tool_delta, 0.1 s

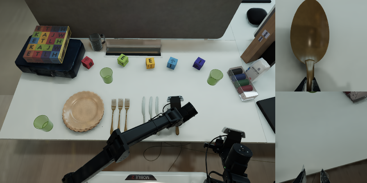R 361 802 197, 21 61 76, 96 -1 -26, 17. L 198 917 356, 19 86 48, 98 -20 -3, 6. Camera 958, -1 88 47, 100 1 0

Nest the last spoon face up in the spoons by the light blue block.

R500500500500500500501 L497502512501499500494
